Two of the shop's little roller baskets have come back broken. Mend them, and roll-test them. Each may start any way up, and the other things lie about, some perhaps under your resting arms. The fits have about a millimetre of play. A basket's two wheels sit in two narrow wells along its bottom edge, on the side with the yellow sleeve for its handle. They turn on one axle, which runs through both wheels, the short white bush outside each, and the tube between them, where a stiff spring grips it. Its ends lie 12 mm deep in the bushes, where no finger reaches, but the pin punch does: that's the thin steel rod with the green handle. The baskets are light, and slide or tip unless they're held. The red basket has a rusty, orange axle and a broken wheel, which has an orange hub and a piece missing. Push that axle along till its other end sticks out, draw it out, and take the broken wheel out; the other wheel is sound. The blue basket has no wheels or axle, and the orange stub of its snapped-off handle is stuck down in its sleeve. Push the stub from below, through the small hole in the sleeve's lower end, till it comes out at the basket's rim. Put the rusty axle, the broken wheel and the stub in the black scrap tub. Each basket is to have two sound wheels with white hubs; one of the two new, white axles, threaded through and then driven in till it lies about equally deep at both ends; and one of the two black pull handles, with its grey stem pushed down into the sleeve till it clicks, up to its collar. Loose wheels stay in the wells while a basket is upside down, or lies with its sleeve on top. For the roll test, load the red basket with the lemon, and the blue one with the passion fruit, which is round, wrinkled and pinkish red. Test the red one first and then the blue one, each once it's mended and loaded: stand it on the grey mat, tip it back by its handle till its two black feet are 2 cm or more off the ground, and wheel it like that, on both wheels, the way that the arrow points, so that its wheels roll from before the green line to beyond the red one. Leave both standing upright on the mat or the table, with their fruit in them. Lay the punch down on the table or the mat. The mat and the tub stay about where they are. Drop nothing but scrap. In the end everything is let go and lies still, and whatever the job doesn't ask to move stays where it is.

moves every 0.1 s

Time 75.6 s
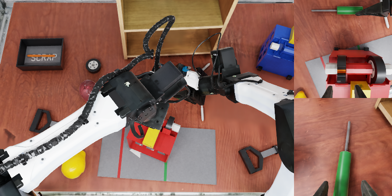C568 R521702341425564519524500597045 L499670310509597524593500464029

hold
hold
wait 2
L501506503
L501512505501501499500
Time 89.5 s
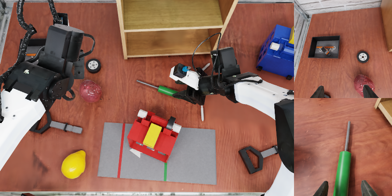C568 R521702341425564519524500597045 L444654342478570568597521509052

L526498474499508495500
L528502472499508495500
L535503466499510495500
L526503473499508496500
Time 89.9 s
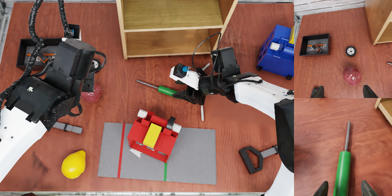C568 R521702341425564519524500597045 L454653334487570571598517501052

R505494501501501501500 L523503474500507496500
R509488502 L525505473500507496500
R512482501501502501500 L532507467500509496500
R510482500 L523505476500506497500
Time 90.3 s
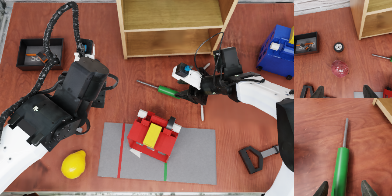C568 R524703342426565519527502596045 L463652326497569572599513492052

R516473502502502502500 L520506477500505497500
R522466502503503503500 L522508475500505497500
R529461503504504504500 L529511468501507497500
R520466502504503504500 L522508476501506497500
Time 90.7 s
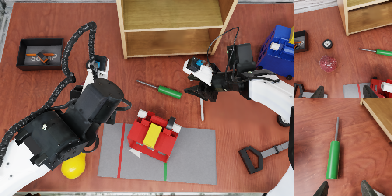C568 R532696344427564525533501594045 L471654317505568573598510484052

R521473500503502504528 L519509478501504497500
R526481500502503504528 L522510478502504497500
R532483499502504505515 L529513472502506496500
R526483499503503504500 L523510479502505496500
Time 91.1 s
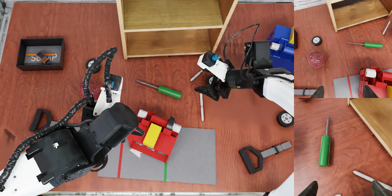C568 R541693347428562531540501592073 L479657309511568573597508477052

R524491497504502504500 L520510482502504495500
R524500495503502504500 L522511480503504495500
R529507496503503505500 L529516474503506495500
R523503498503502504500 L523513481503505496500
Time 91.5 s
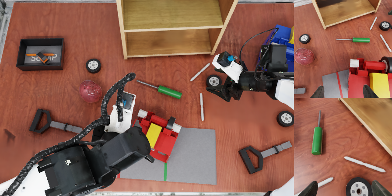C568 R551694347429560536545501589073 L486661301519566573595505470052

R518509500504501504500 L520515484503503496500
R514515499503500504500 L520517486503503496500
R514522497501501504500 L522520483502504497500
R515522498501501503500 L520520485502504497500
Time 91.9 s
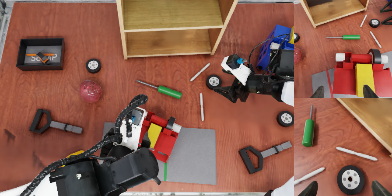C568 R557699348429558539549501587073 L492665296525564573594502466052

R510515498502500503500 L516516490502502498500
R506511498503499503500 L513513492502502498500
R503510497502499503500 L511512493
R503510496501499503500 L509512494
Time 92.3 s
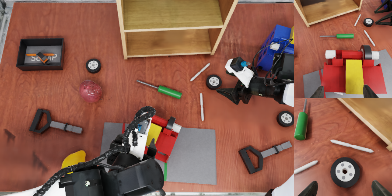C568 R560702349429557542550499586073 L496668293528562573593500464052

R502510496 L508513494501501500500
R502509496 L507512495
R502509495 L506513494501502500500
R502509495500499503500 L507512494
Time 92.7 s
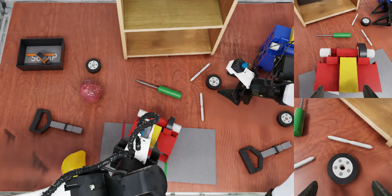C568 R562705349429557542551499586073 L498669292530561573593499463052

R501507495 L505512495
R499505495 L504509497
R498504494 L502509498
R497503493 L501508499
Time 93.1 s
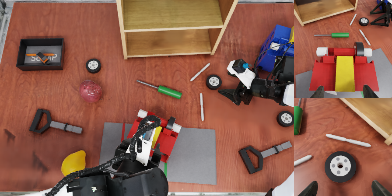C568 R563705349429556543551499586073 L499670291531561573593498463052

R497504493 L501509498
R497504493 L501509498
R498503495 L500509498
R499501497 L500507499
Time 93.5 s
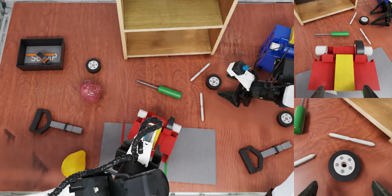C568 R562706348428555542550501586073 L499672291530561573593499462052

L500504500
hold
hold
hold
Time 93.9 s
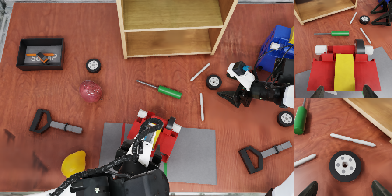C568 R562706348427555541550501587073 L499672291530561573593500462052

hold
R497502502 L501503503
R493504504 L503506506500501501500
R490506506 L504509510
R488508507 L505510511
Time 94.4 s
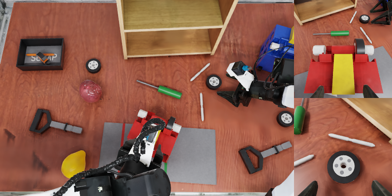C568 R561707349427554542550500587073 L500674292529561574592501462052

R486507508 L506509512499502500500
R488506509 L507507510498503500500
R491505509 L508505508498503499500
R492505510500502498500 L508505506498503499500
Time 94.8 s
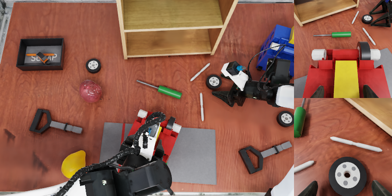C568 R558709349426553541549501587073 L500676295529560574593503462052

R492504510501502498500 L507506506498503499500
R492504511501502497500 L506507506498503499500
R494504510500503497500 L506506506497502499500
R497503509500503497500 L505504503497502499500
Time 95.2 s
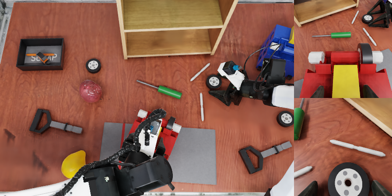C568 R555710350426553541549501587073 L501678297529560574592503462052

R499502508500503497500 L505502501498502499500
R500502507500502497500 L504502500498503500500
R499502506500502498500 L503502500497503500500
R499502506500502498500 L503502500497502500500
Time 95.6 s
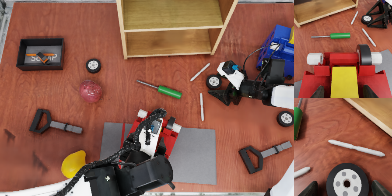C568 R555710351426554541549501587073 L502678297529560574592503461052

R499501506 L502502500497502500500
R500499505 L502502499498502500500
R501499504 L502501499
R501499503 L501501499
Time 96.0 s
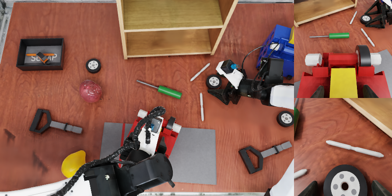C568 R555711352428555542551500586073 L502678298531561573592501461052

R500499502
hold
hold
hold
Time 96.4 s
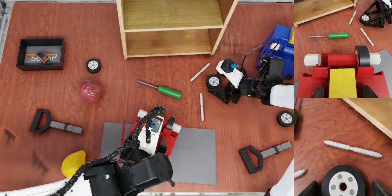C568 R555711352428555543551500586073 L503678298531561573592501460052

hold
L499501499499500501460
L499501499499500501460
L498501500500499501468
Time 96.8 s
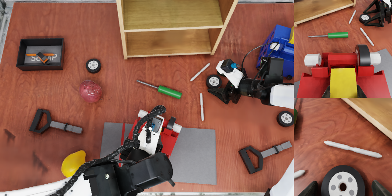C568 R555711352428555543551500586073 L503678297531562572591501460030

L499501499500500500471
L499501500500500500471
L499501500500499500471
R500500499500500500460
